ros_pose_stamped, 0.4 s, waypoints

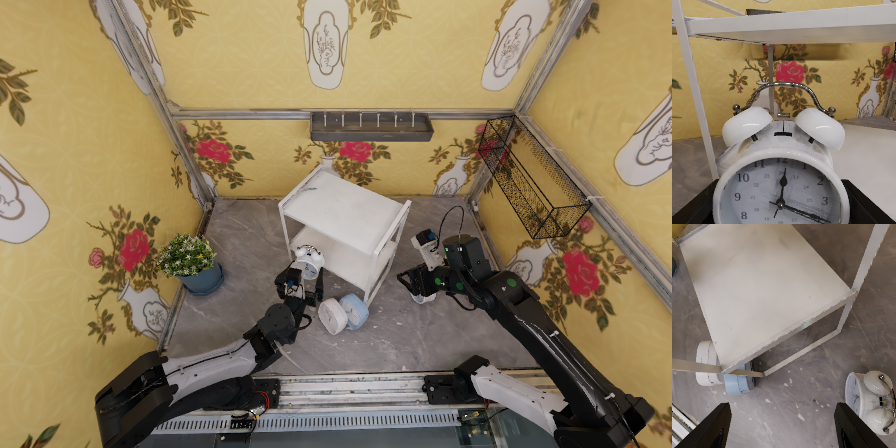R 234 -153 245, 53 47 -71, 46 -86 -22, 68. L 264 125 226, 97 -25 5, -25 -97 -1, 78. Camera -130 61 894, 64 -2 -77, -2 -100 1
right_pose: {position: {x: 0.2343, y: -0.1532, z: 0.2447}, orientation: {x: -0.904, y: -0.187, z: -0.333, w: 0.189}}
right_gripper: {position: 0.0677}
left_pose: {position: {x: 0.2643, y: 0.1250, z: 0.2256}, orientation: {x: 0.683, y: -0.090, z: 0.719, w: 0.090}}
left_gripper: {position: 0.0776}

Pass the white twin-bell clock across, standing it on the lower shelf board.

right_pose: {position: {x: 0.2303, y: -0.1532, z: 0.2367}, orientation: {x: -0.910, y: -0.183, z: -0.320, w: 0.192}}
left_pose: {position: {x: 0.2806, y: 0.1366, z: 0.2416}, orientation: {x: 0.673, y: -0.077, z: 0.729, w: 0.098}}
left_gripper: {position: 0.0371}
